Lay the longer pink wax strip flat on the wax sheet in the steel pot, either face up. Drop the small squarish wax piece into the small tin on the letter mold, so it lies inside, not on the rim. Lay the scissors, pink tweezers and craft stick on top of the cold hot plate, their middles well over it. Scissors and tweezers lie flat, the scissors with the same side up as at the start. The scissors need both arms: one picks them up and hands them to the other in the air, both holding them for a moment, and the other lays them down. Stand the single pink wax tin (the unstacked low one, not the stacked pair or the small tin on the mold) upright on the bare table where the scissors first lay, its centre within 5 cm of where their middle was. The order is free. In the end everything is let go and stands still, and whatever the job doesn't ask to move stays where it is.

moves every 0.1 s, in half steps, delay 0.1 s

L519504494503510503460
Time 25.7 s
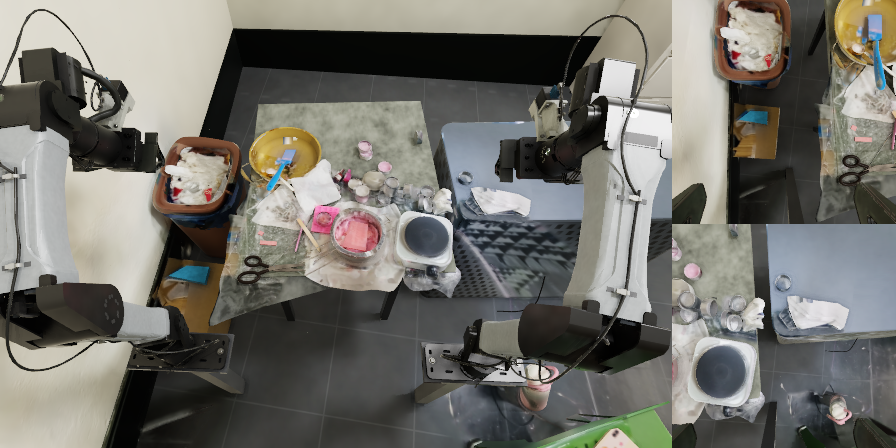C559 R585630354503588547600500494092 L408631363504589544600498496092

L540508487504520507460
L574540494496546509460
L599564502490566508475
L607584503484582512487
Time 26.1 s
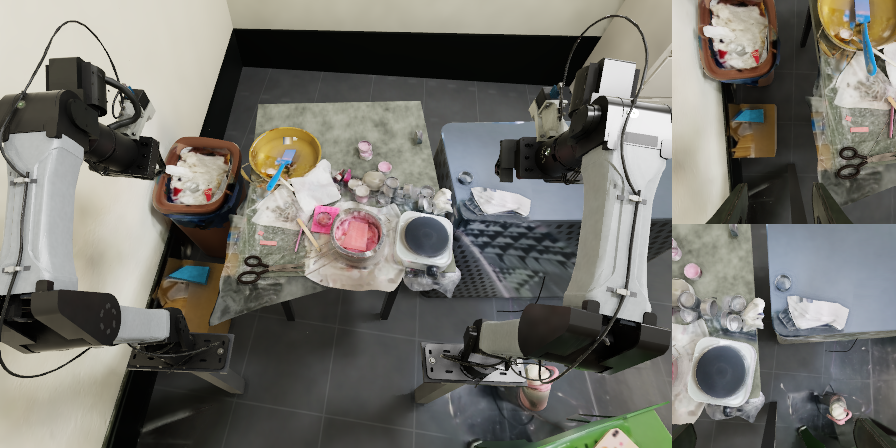C559 R585630354503588547600500494092 L416637362508591541598500482035

L607588501483592514500
L598584498486596520500
L592580498489598523500
L585580497491598525500
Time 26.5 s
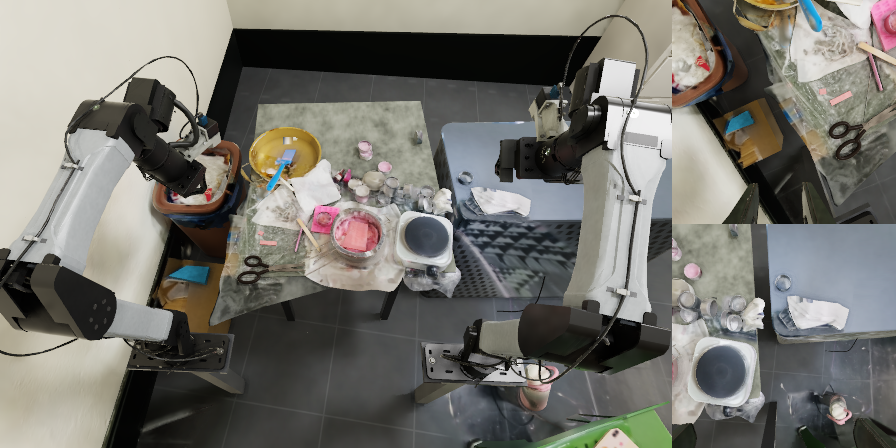C559 R585630354503588547600500494092 L435654362515596522576503435028

L580584499492598526500
L573592498494598528500
L573596498496598528500
L569606497500592527500
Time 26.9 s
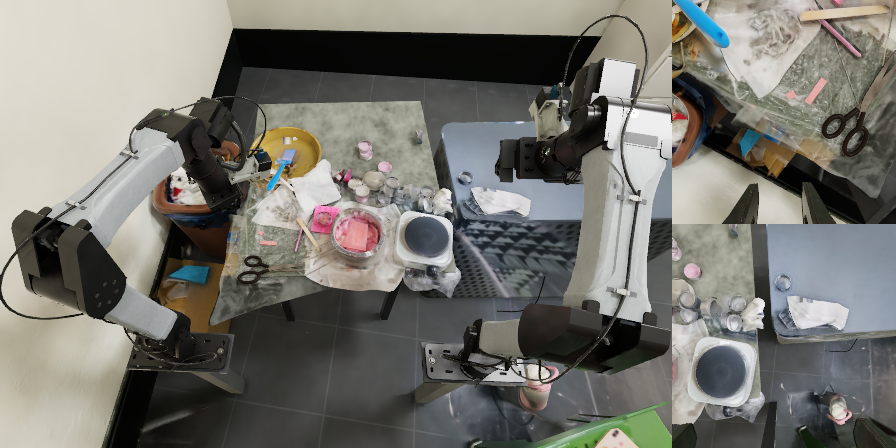C559 R585630354503588547600500494092 L447667362511599511541505409028

L567612497501588524500
L550608493500568520500
L538598494499552515500
L523574495500530508500
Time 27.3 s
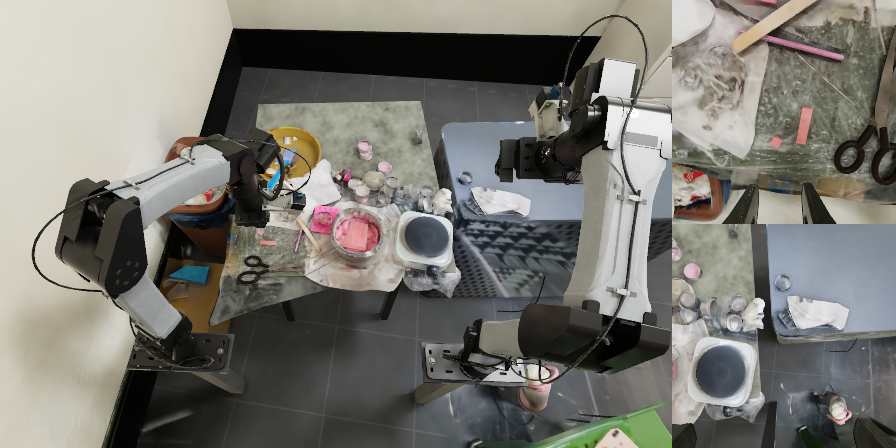C559 R585630354503588547600500494092 L458688362503600507498508400028

L517558494498514502500
L509536494498508500500
L505524495
L505512497
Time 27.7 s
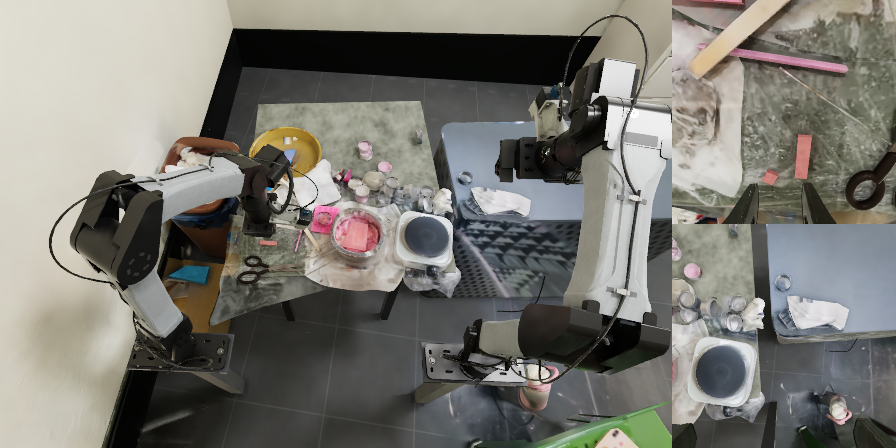C559 R585630354503588547600500494092 L459695362502600507494507400028

L506508499
L506506499
L506504499
L506504499
L506504499
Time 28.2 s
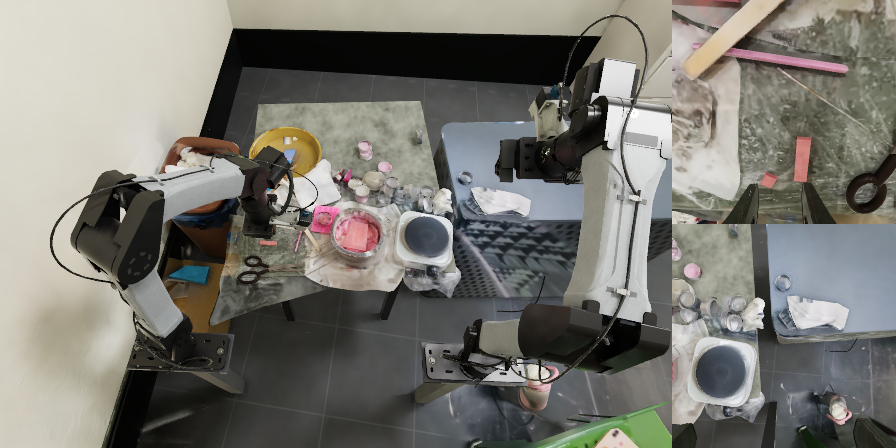C559 R585630354503588547600500494092 L459696362502600507493507400028

L506504499
L505502497
L505502497
L503500497
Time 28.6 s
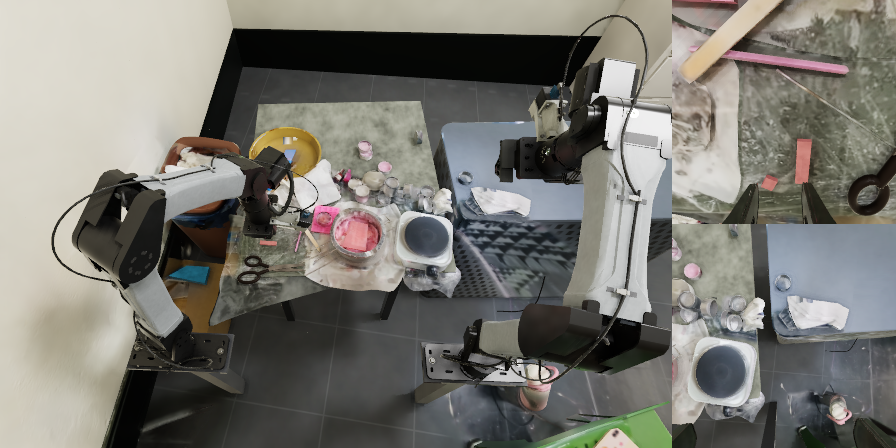C559 R585630354503588547600500494092 L459696362502600507492507401028

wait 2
L501506496498498498500
L500510492494498499500
L499514488492498502500
L499516488492496502500
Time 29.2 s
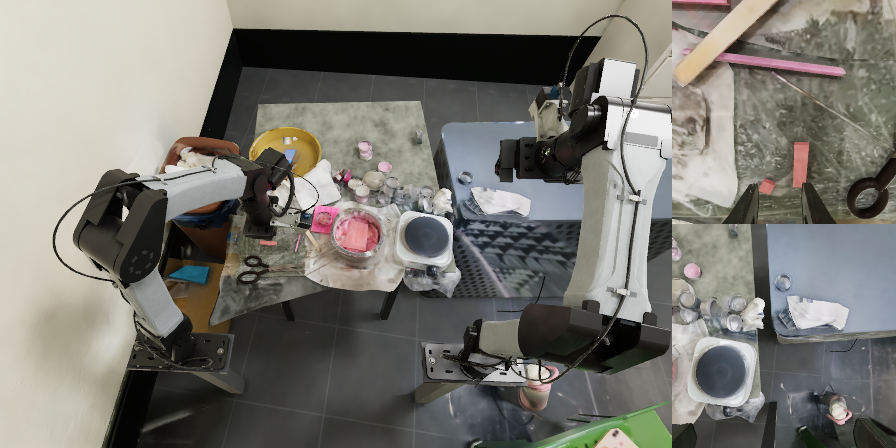C559 R585630354503588547600500494092 L459697361502600505491505401028

L499514486490496502500
L499514486491494504500
L499514486491494504500
L499512488493494504500
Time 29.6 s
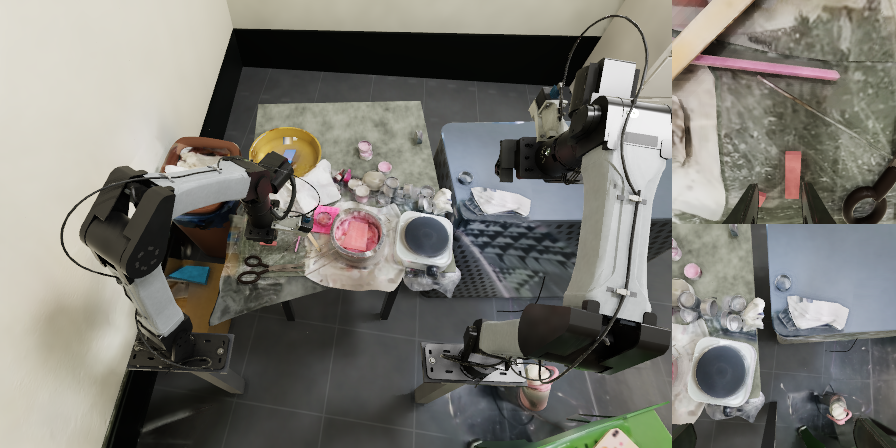C559 R585630354503588547600500494092 L459700360500600502491502400028

L498512490493494504500
L496514493493496504500
L496516493493496504500
L496512493492496502500
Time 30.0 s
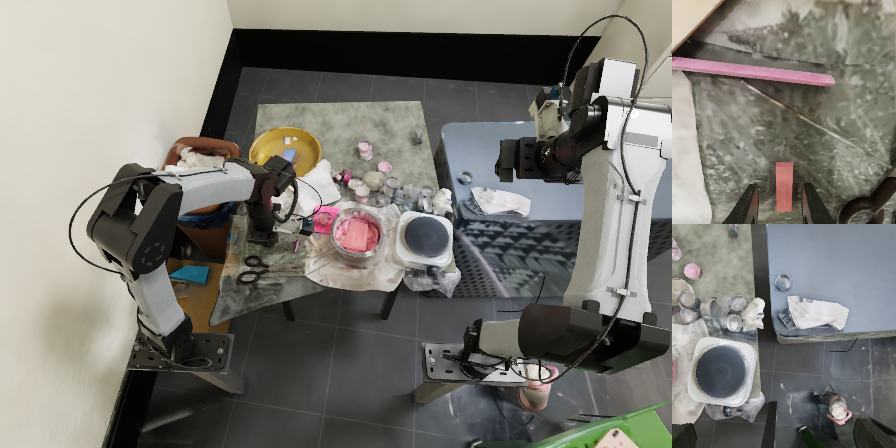C559 R585630354503588547600500494092 L459703359498600498491498400028

L496510493492496502500
L500500500500500500500
hold
L498498498
L497496497
L498494498
L498494498
L500494500500500500479
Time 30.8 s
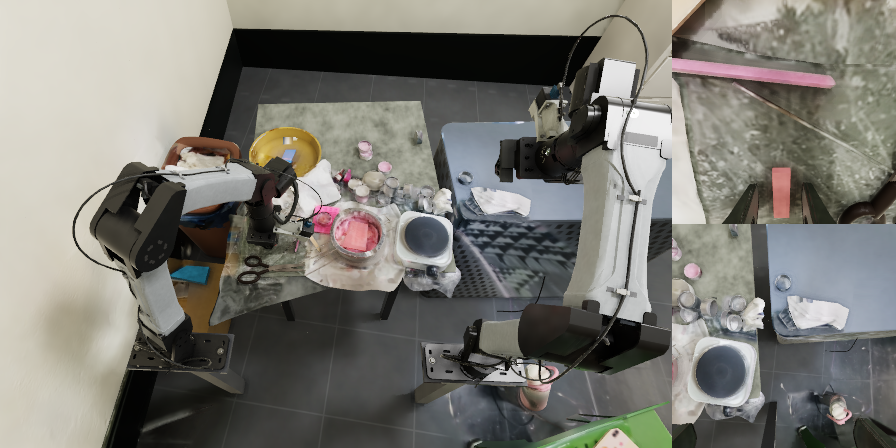C559 R585630354503588547600500494092 L459703358497600498491498400028

L498494500500500500479
L498494500500500500492
L500494500
L500494500
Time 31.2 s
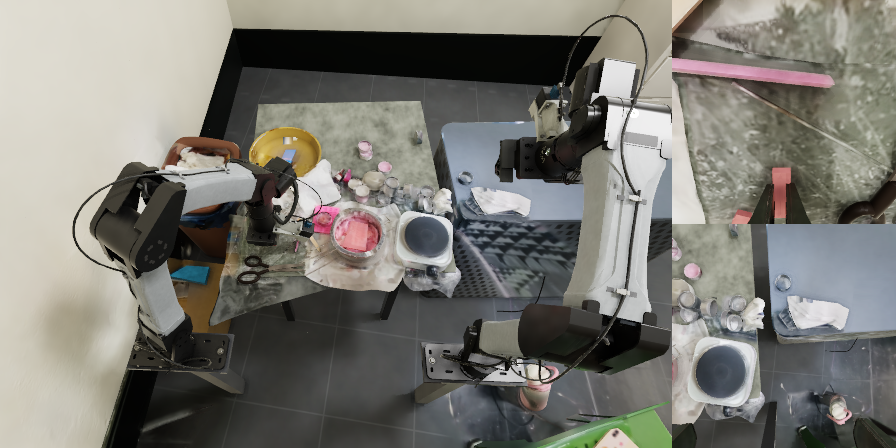C559 R585630354503588547600500494092 L459703358497600497491497400009

L500494502
L500494502
L501496504
L501496504
L503496503
L501496504
L501496504
L501496504
L503496503
L503496503
L501496504
L501496504
L501496504
L503496503
L502496502
L502496502
L501496504
L500498502
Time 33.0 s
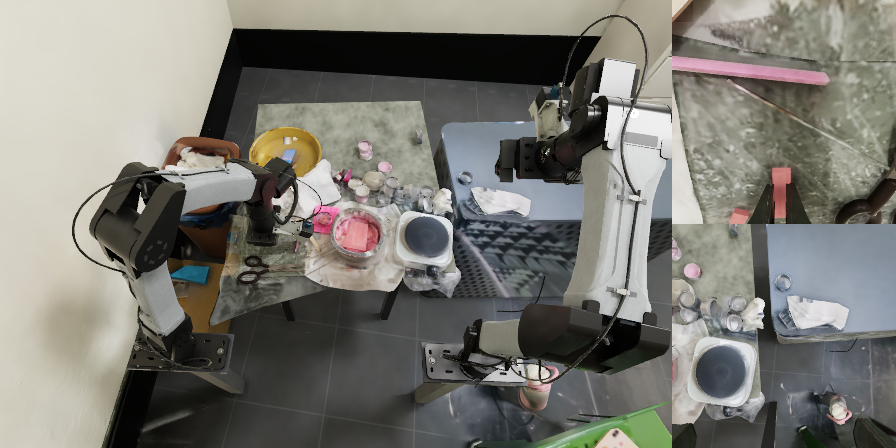C559 R585630354503588547600500494092 L459703358497600497491497400009

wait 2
L503468505507500494500
L506440509516500490500
L534414515510478492500
L560406519499456496500
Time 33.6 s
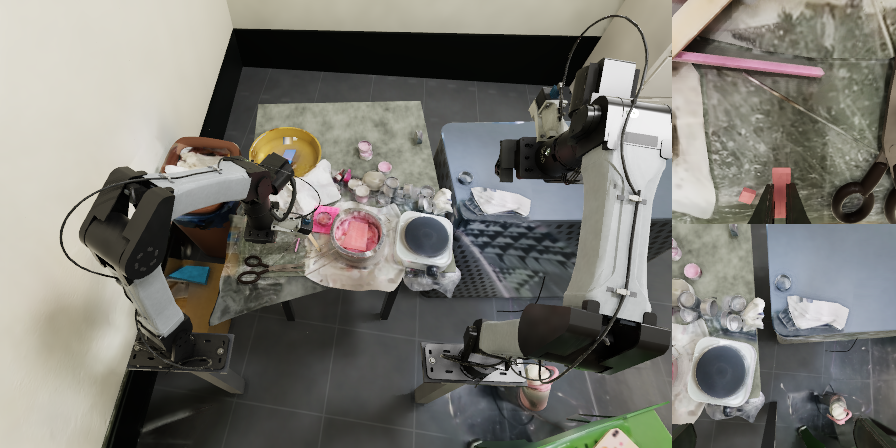C559 R585630354503588547600500494092 L459697359499600501492501400009

L588412517495430497500
L600424508493412497500
L604446497491402498500
L608454498491396498500
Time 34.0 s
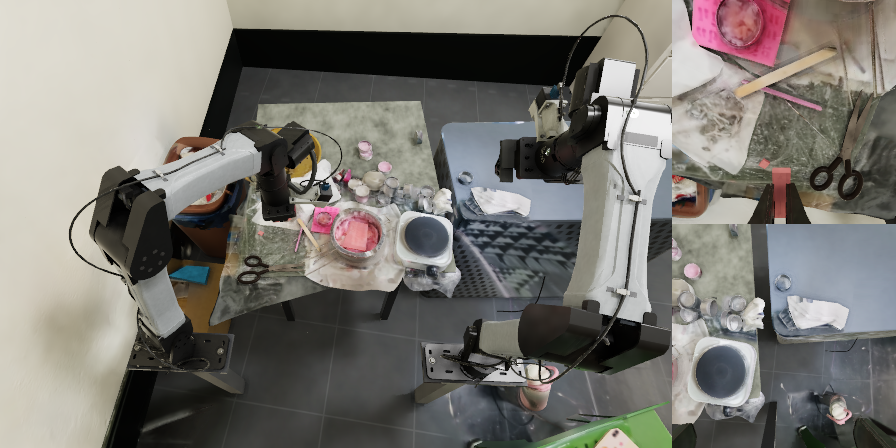C559 R585630354503588547600500494092 L475675361502600503525502403009

L608468498492392500500
L610478498492392500500
L617500500493394495500
L623518501496396491500
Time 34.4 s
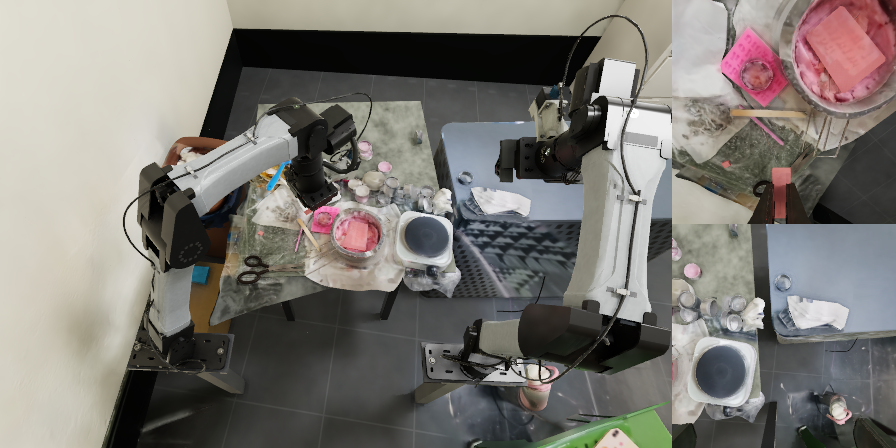C559 R585630354503588547600500494092 L494666361505600503566499425009

L615556501493406495500
L604588499490416500500
L562624494485438514500
L524644488481458525500
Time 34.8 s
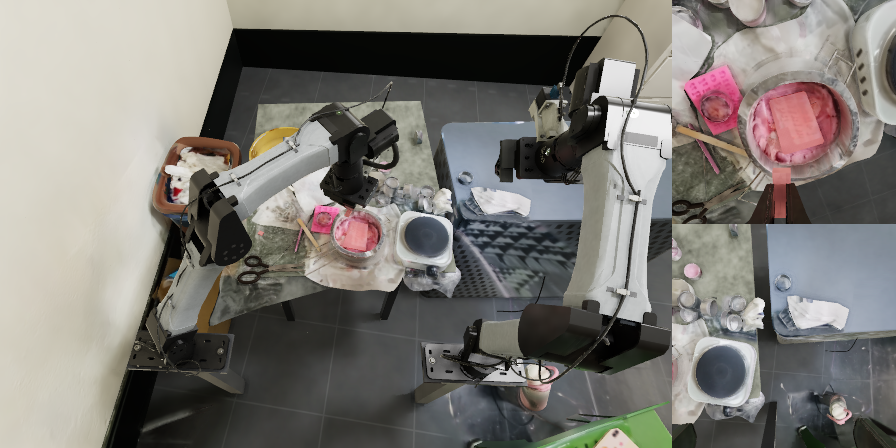C559 R585630354503588547600500494092 L511673360507600504590495456009

L507604496489476515500
L502562500497488505500
L492570494494494510500
L485586489491496516500
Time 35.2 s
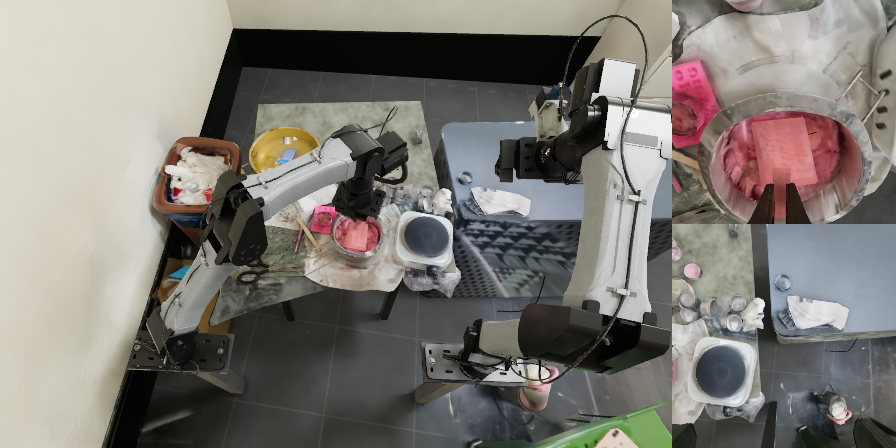C559 R585630354503588547600500494092 L513685361504600501593497464009

L486570491493496514500
L486558491493498514500
L486550491493498514500
L488548492492498512500
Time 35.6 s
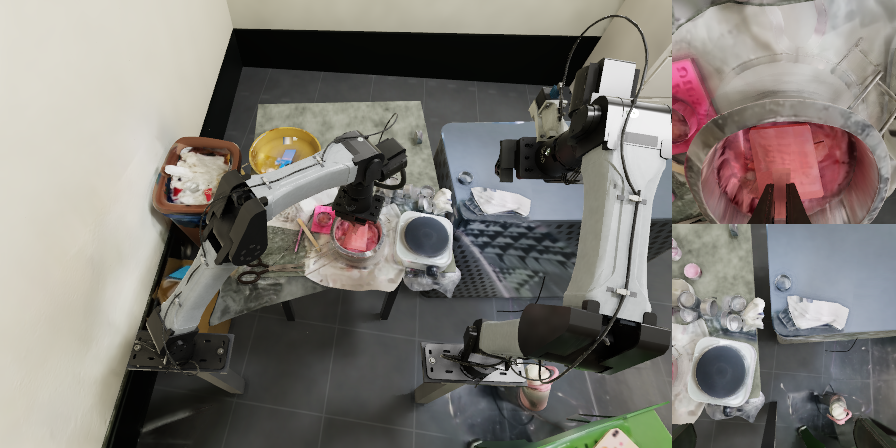C559 R585630354503588547600500494092 L513687361503600501593497464009

L488548492492496512500
L488548492492496512500
L488544492494498512500
L490532494496498509500
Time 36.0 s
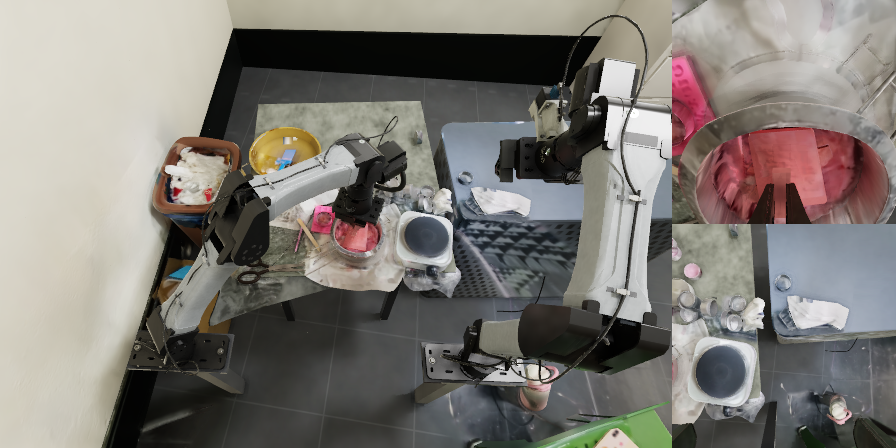C559 R585630354503588547600500494092 L512691360500600498594499465009

L495516497
hold
hold
hold
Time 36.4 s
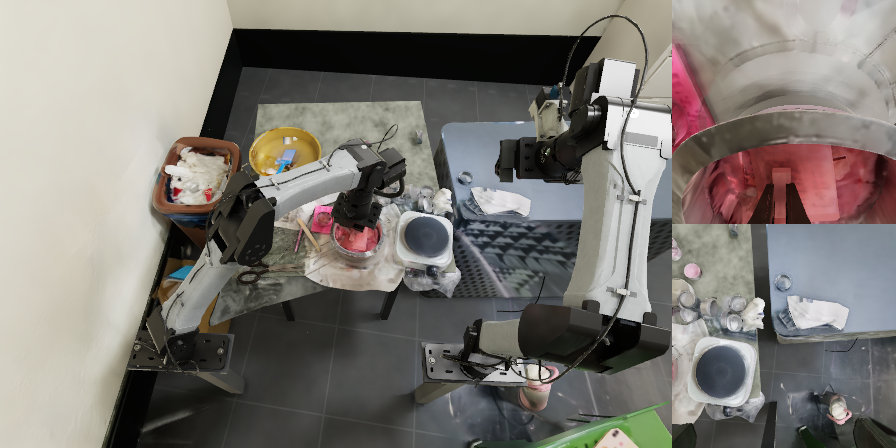C559 R585630354503588547600500494092 L511693360498600497594501465009

hold
L502498500500500500507
L502496500502500500507
hold
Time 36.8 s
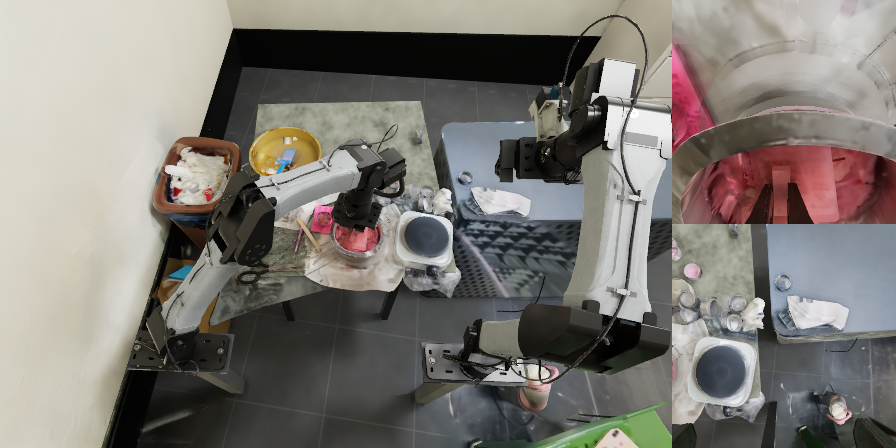C559 R585630354503588547600500494092 L511693360498600497594501465013

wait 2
L498496502
L499456504506500492500
L501414504511500485500
L464386514516506488515
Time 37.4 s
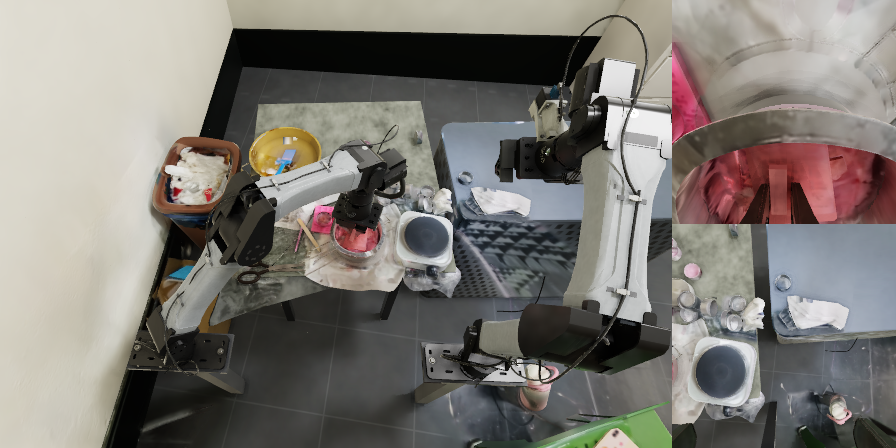C559 R585630354503588547600500494092 L511693359499600497594500465015

L430366524521512491515
L385394528523518495507
L356438534527520494500
L341480534529522493500
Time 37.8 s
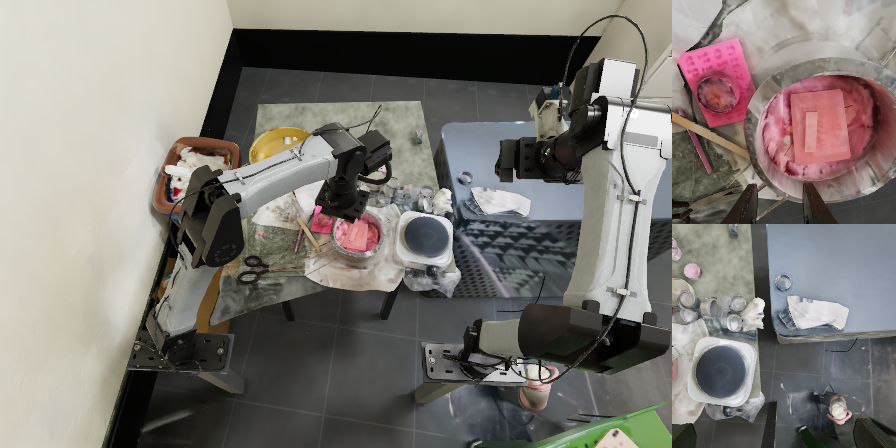C559 R585630354503588547600500494092 L498678361505600507592499461029

L342500525529526493500
L353514519527526492500
L360524515526528490500
L376534514523524491500
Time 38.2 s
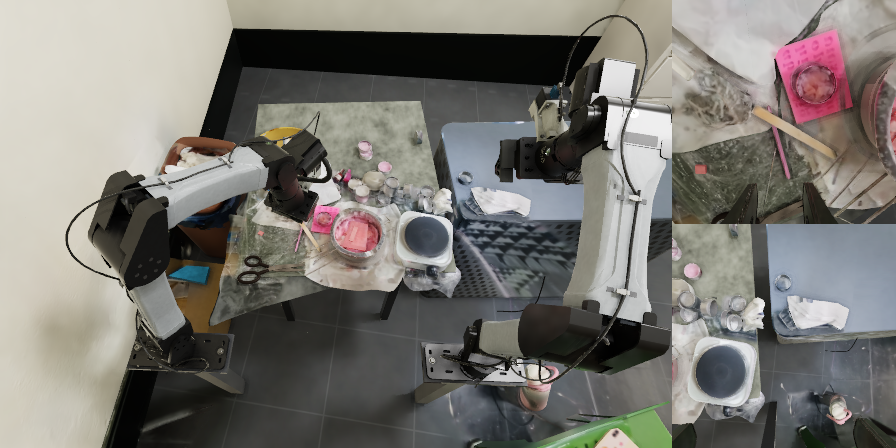C559 R585630354503588547600500494092 L473683366512597522589499454029

L390540510517520492500
L421550505507514496500
L441560501500510500500
L469546499498508500500
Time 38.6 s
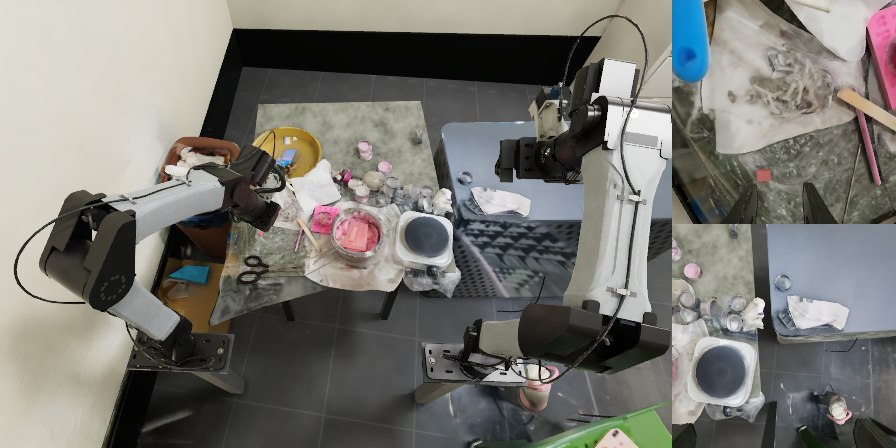C559 R585630354503588547600500494092 L457693367514595528588501452029

L481532498498504500500
L494518499
L496512499
L496506501
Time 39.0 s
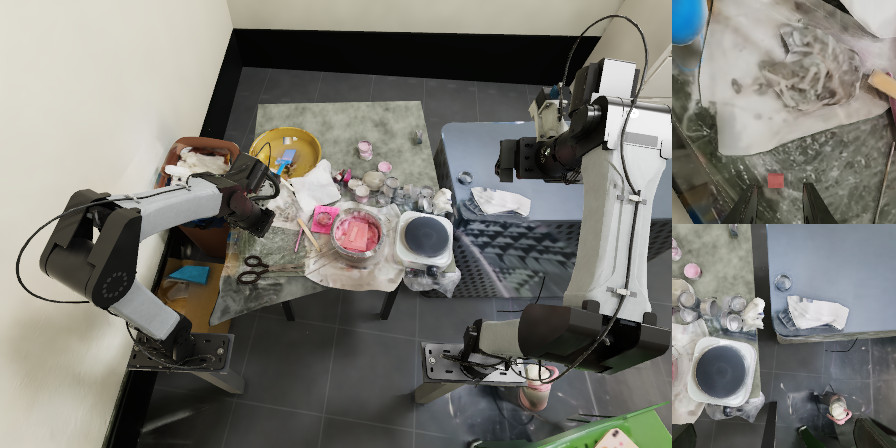C559 R585630354503588547600500494092 L455697367514595527587502451029

L496504501
L496504501
L496504501
hold
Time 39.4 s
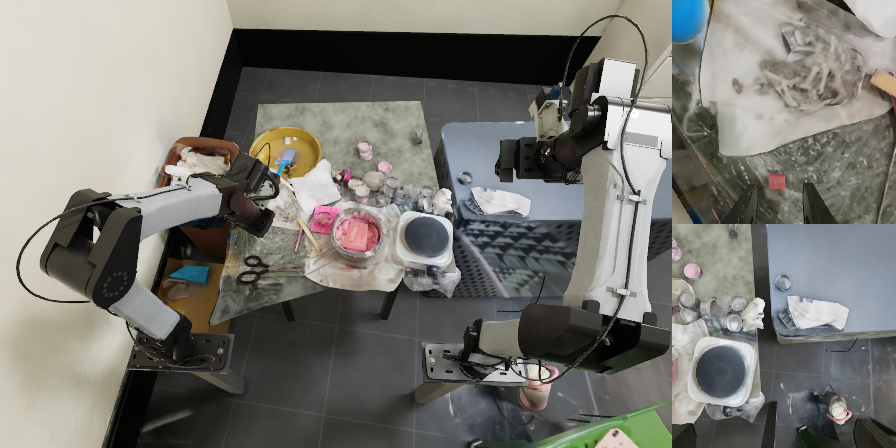C559 R585630354503588547600500494092 L454697367514595527587501451029

hold
hold
hold
hold
